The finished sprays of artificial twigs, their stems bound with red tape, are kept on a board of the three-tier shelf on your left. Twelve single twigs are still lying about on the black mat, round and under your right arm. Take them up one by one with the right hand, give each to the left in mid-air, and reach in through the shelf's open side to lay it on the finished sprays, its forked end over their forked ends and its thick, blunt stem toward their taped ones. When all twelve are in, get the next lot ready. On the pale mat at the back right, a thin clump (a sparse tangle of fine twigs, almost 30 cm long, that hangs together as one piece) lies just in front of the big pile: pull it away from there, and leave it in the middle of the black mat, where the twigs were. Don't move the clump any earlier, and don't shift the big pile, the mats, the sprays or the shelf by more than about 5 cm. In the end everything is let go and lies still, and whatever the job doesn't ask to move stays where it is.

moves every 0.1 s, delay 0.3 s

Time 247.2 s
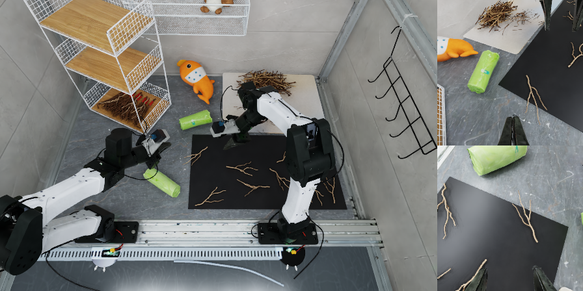C559 R508698357443581485475500597050 L448689361564542564561523424000

R519517512504528493500 L441515466492485493500
R511507518505518496500 L447518464490484491500
R506501520505510497500 L451520475490486489500
R505500516505506498500 L452521486491489487500
R505500513504504497500 L453517506494495487500
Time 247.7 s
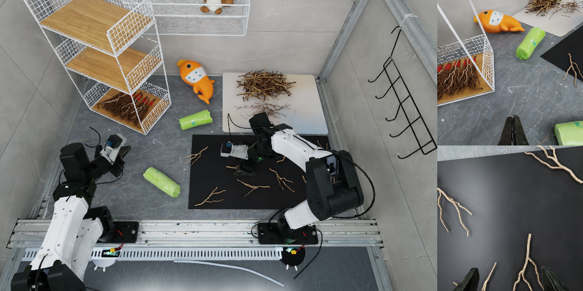C559 R516707350449586501512506599059 L415690354540540582584520450000

R505501511504503497500 L450508522498500489500
R505500509503502498500 L448495539505504495500
R503500506 L444487549510505500500
R502500504 L453485546511505503500
R500499501 L462485541510505503500
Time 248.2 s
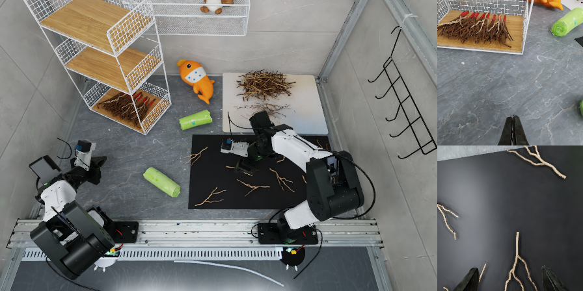C559 R518708353451587506516502599059 L394702358538549579592494460000

R499499501 L479488525508505501500
L492491513506504500500
L500492505504503499500
L502492503504502498500
L501493502503502498500
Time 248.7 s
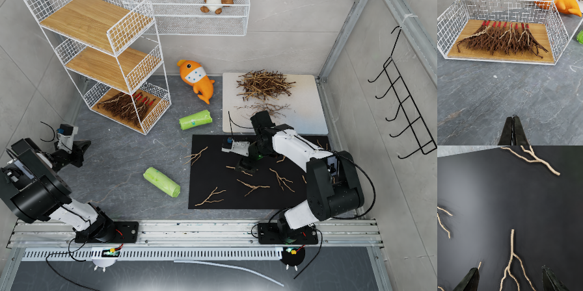C559 R518708353451587507517502599059 L382700370538545581590499457000

L501493502503502498500
L501494502502502498500
L501496501
hold
hold
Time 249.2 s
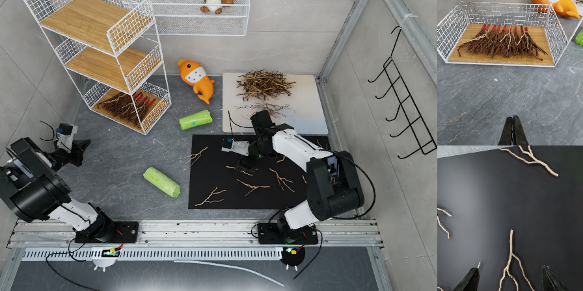C559 R518707354451587507517501599059 L382699370540543581590500456000

L500502499
hold
hold
hold
hold
